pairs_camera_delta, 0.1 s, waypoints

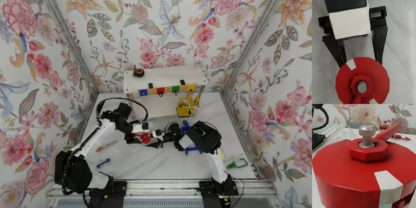R -50 235 843, -98 17 -3, -16 -78 60, 51. L -91 183 771, 57 52 64, -2 79 -62, 81. Camera 878, -1 -64 -77

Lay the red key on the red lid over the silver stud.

R: position x=+0 y=+0 z=+0 rotation rx=-0.2 ry=+0.0 rz=+0.0 grip=-40 | L: position x=+0 y=-1 z=-2 rotation rx=+0.2 ry=+0.1 rz=+0.2 grip=+1
